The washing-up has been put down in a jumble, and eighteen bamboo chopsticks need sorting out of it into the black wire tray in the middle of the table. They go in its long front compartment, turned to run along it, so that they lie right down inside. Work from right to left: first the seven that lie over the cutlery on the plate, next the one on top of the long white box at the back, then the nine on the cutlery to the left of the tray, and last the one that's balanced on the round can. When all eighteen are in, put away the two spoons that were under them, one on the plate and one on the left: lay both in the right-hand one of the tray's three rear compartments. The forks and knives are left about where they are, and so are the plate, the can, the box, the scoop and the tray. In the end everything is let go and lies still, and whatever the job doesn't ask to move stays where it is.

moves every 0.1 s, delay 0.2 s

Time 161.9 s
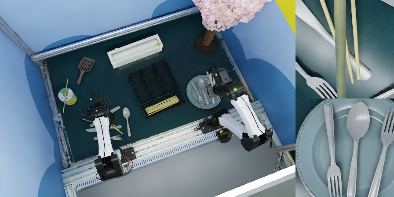C572 R589793359486593534594502535022 L456815314498600499559502580004

L558504531499556501497
L557504533501559501497
L556503535502560500497
L557504535502562500497
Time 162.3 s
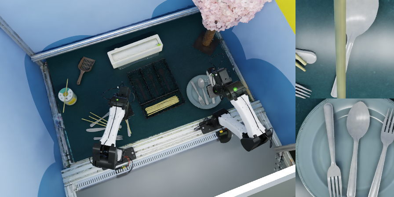C572 R589793359486593534594502535022 L477815323497600498594503533004

L558504535502563501497
L561505535502564501497
L563506536501565501497
L565508536501563502497
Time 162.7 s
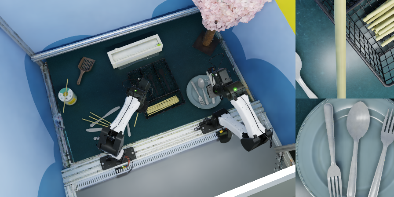C572 R589793359486593534594502535022 L496814334498600501596502471004

L567511535500561503497
L553526524499546503497
L539540516498532503497
L516554504497518504497
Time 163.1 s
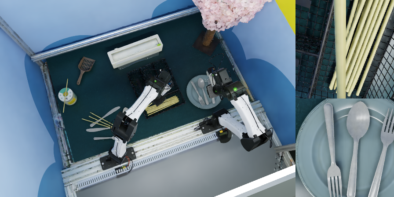C572 R589793359486593534594502535022 L519815349501600506561504421004

L508559504499510502497
L505552503500505501497
L505544503501503500497
L506530504
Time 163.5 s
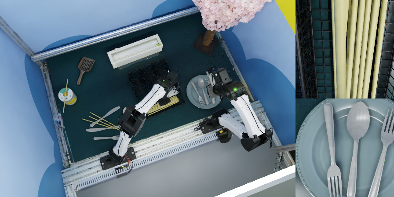C572 R589793359486593534594502535022 L524826350499600502545503411004

L505521502
L504515501
L503514499
L502515498
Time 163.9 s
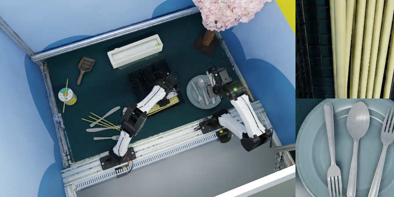C572 R589793359486593534594502535022 L524833351499600504543504410004

L501513497
L500510498
L499505499
hold
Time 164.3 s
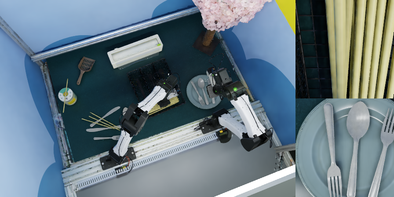C572 R589793359486593534594502535022 L525836351499600504543504410004

hold
hold
hold
L499499499499500500514
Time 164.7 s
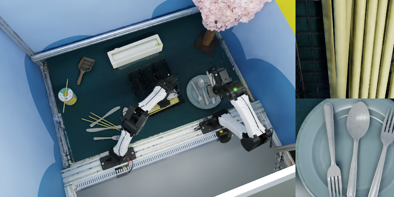C572 R589793359486593534594502535022 L525837351499600504542504409004

L499499499500500500512
L499499499500500500509
hold
hold
hold
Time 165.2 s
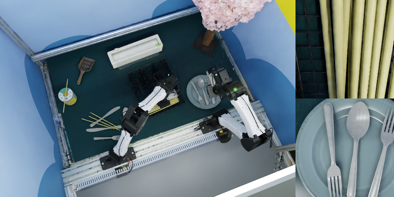C572 R589793359486593534594502535022 L525837351498600503542504409015

L500488500
L500478501
L497456501500493499500
L494436501501486499500
L472437495501473499500
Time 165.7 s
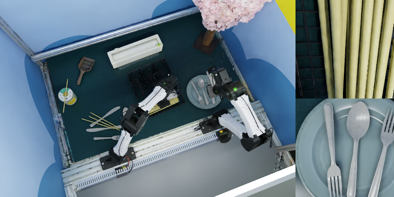C572 R589793359486593534594502535022 L524837350498600502542503409015

L451446487501464499500
L426466481499450500500
L415482481499441499500
L416494482499436499500
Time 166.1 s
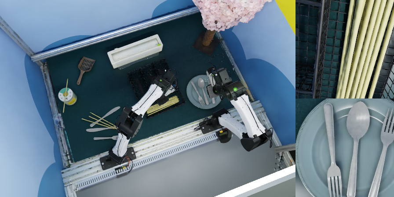C572 R589793359486593534594502535022 L517821349498600504561504421015

L422498485501434498500
L428497489504433498500
L430496490505432498500
L428496490505432499500
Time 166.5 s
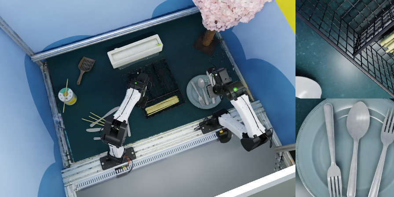C572 R589793359486593534594502535022 L487820341494600497596505473015

L426497490504432499500
L423498489504435499500
L422499487503438499500
L425506487503446500500
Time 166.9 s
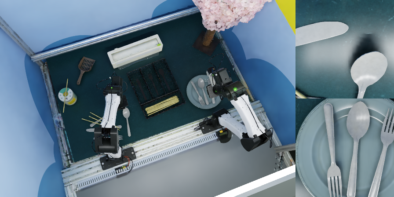C572 R589793359486593534594502535022 L466820336495600496594506534015

L430513488503452500500
L449529492503470500500
L465543497502484500500
L483545502502494500500
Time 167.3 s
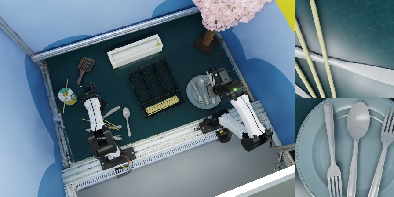C572 R589793359486593534594502535022 L438823330498600495553505585015

L490539507503498501500
L492521510505499502500
L493509510505499502500
L494502508504499501500
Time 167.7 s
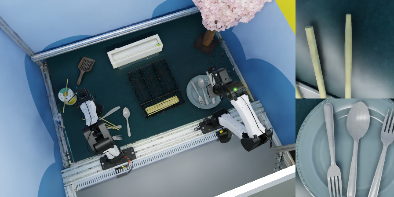C572 R589793359486593534594502535022 L433836328500600493545506589015

L495501504
L497501502
L497501500
hold
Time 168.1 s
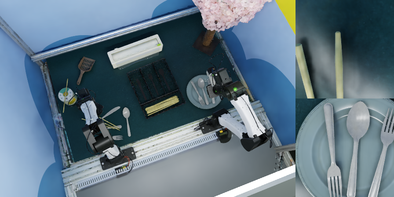C572 R589793359486593534594502535022 L432838330498600496545504589015

hold
hold
hold
hold
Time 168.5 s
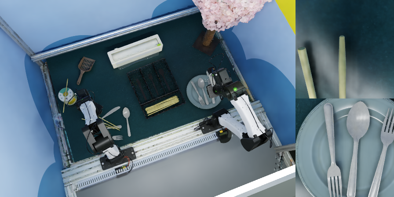C572 R589793359486593534594502535022 L432838329499600497545503589015

hold
L500504500
L500508500
L500511500
L500511500
L499509501
L499508502
L499505502
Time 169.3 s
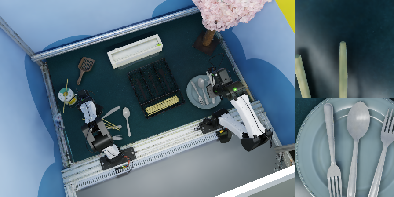C572 R589793359486593534594502535023 L432841329500600496545504589015

L500503501
L500502501500500500485
L500502501500500500485
L500502499
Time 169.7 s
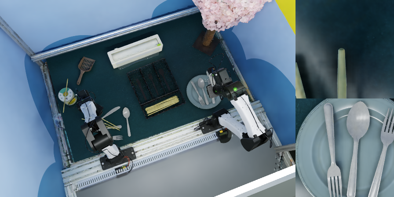C572 R589793359486593534594502535023 L432842330499600497545503589009

L500502499
L500502498
L500502498
L500491498
L500480498
L499455500
L498430502
L498426502502500502498
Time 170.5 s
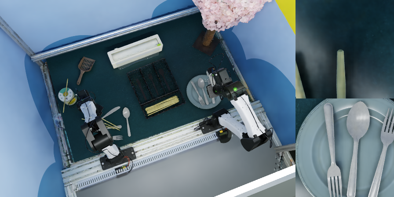C572 R589793359486593534594502535023 L432841329500600495545504589003

L501435497
L505461489
L505479488
L504487491
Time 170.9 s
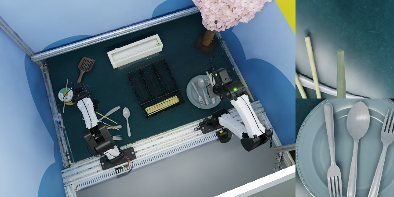C572 R589793359486593534594502535023 L430823333498600499545502589003

L501487496
L499487499
L499487500503500502498
L498487501503500502498
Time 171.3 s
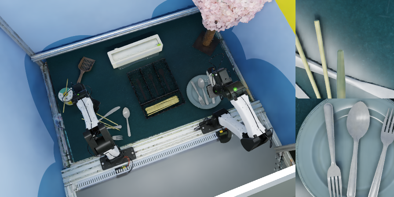C572 R589793359486593534594502535023 L432822330501600494545505589003

L498490501503500502498
L498494501
hold
hold
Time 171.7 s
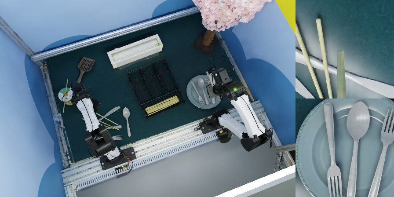C572 R589793359486593534594502535023 L432819330499600497545503589003

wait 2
L510498503500504500498
L521495505500508500498
L547492510500521500498
L569489515501533500498
L583492516501543500498
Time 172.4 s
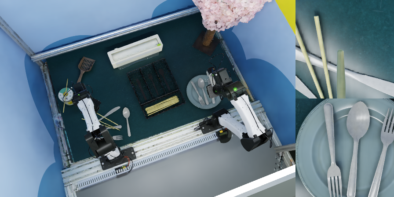C572 R589793359486593534594502535023 L434818331499600497549504587003

L585497514500548500498
L584500514499553500498
L583501516500557500498
L582504518499559500498
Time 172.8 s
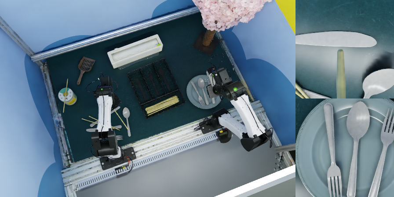C572 R589793359486593534594502535023 L457816336497600499579503561003

L582507517498561501498
L582507516498562501498
L583506515498563502498
L583507515498562502498
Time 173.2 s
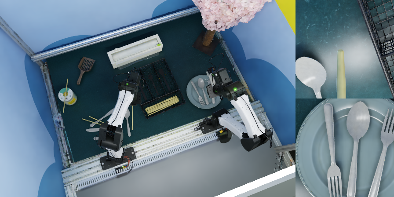C572 R589793359486593534594502535023 L488814343498600503600502495003

L583508514498560502498
L581510512497555503498
L580511510497551503498
L565525504496539503498
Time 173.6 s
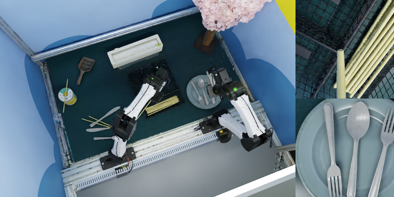C572 R589793359486593534594502535023 L516814352500600506578504437003

L549539498495529504498
L523555492494517505498
L511562493496509503498
L505555494497504502498
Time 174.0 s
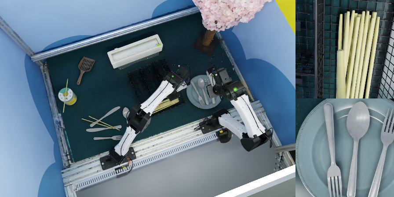C572 R589793359486593534594502535023 L537819356501600506547505412003

L508544499
L512526503502502497498
L511520500501502498498
L508517497
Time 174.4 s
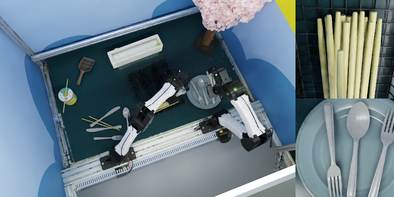C572 R589793359486593534594502535023 L537832354497600503544504410003

L507514496
L506514494
L505514494
L504513493
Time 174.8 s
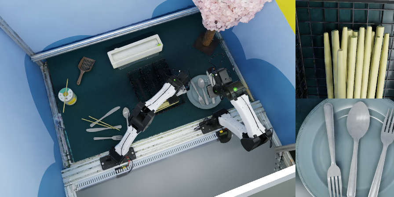C572 R589793359486593534594502535023 L538834356499600505543505410003

L503511495
L501508497
L500504499
hold
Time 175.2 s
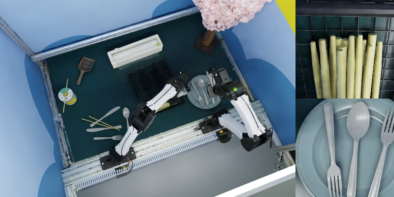C572 R589793359486593534594502535023 L539836354498600504542504409003

hold
hold
L500499500499500499514
L500499499499500499513
L500499499499499499509
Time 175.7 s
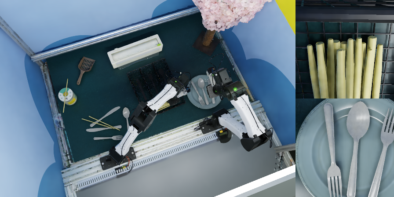C572 R589793359486593534594502535023 L539837354498600504542504409004

hold
hold
hold
L499489500
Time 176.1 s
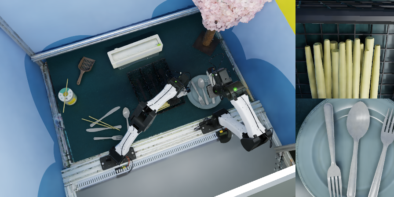C572 R589793359486593534594502535023 L539837354498600503542503409015

L499479500
L496457500501495500500
L493438500501489500500
L471441494501479500500
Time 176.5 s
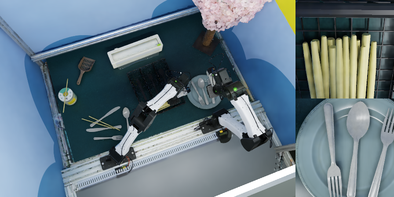C572 R589793359486593534594502535023 L539835354498600502542503409015

L448451487500472500500
L422469480499462501500
L415476483502454500500
L417483487505449498500
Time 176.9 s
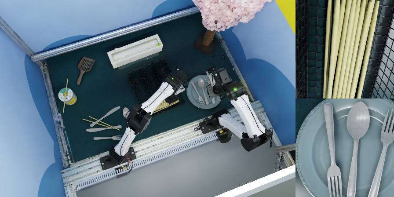C572 R589793359486593534594502535023 L530823351497600501557502418015

L422488491507446498500
L424491493507443498500
L424492492507441499500
L422493491507440499500
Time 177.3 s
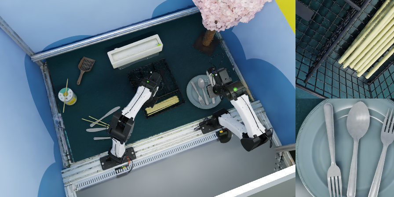C572 R589793359486593534594502535023 L500820342494600496590504457015

L421493489507440500500
L420494488506441501500
L419494488505442501500
L418496487504444501500
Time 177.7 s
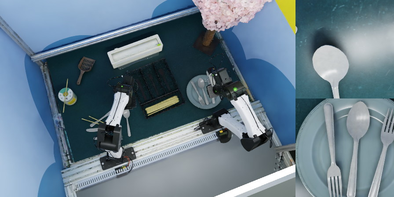C572 R589793359486593534594502535023 L474820336496600496598505518015

L418496485504446502500
L418496484504451503500
L419496484503455503500
L423503485503461503500
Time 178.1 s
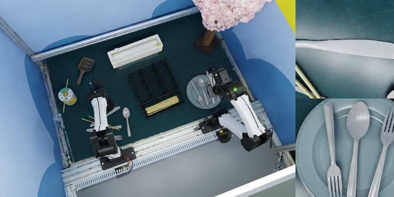C572 R589793359486593534594502535023 L446821331499600495569505572015

L425511489502466503500
L443526495502479503500
L457536501503489504500
L475537505503497504500
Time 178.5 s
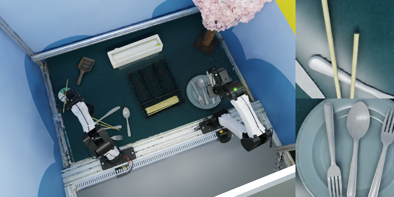C572 R589793359486593534594502535023 L423824323501600494532505595015

L486535504503500504500
L489520505503500504500
L489507505503500504500
L489499505503500504500
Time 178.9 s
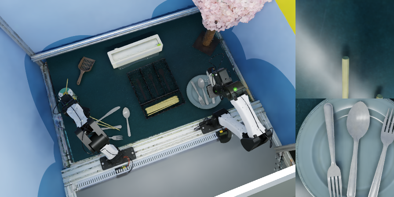C572 R589793359486593534594502535023 L417837323502600494526505596015

L492498503501500503500
L493498501
L494498500
L495498501
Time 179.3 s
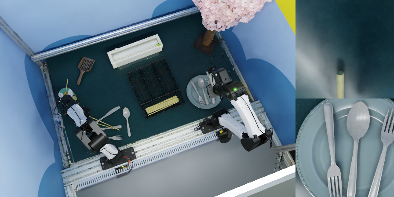C572 R589793359486593534594502535023 L416838324500600497526503596015

L496498501
L496498501
L496498501
L497498501
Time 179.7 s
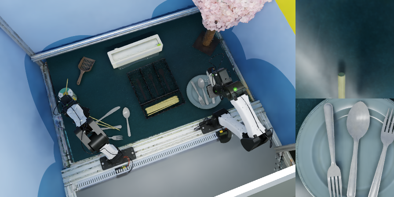C572 R589793359486593534594502535023 L416838324500600497526503597015

L499500500
L499500499
hold
hold
